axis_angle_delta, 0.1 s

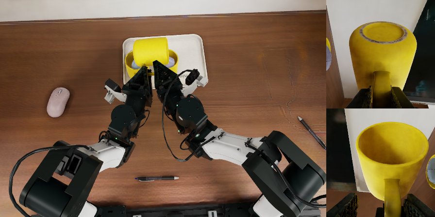R 393 35 227, 91 41 0, 4 -10 -99, 45. L 400 75 212, 96 -27 4, 0 13 99, 14. Camera 24 31 907, 35 -1 -94, -3 -100 -1

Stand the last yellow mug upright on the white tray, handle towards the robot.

right position: 0.1 0.1 -1.1; rotation: -0.68 0.73 -0.01 1.5; gripper: 3.3
left position: 0.0 0.0 0.0; rotation: 0.36 0.93 0.01 0.2; gripper: 0.0
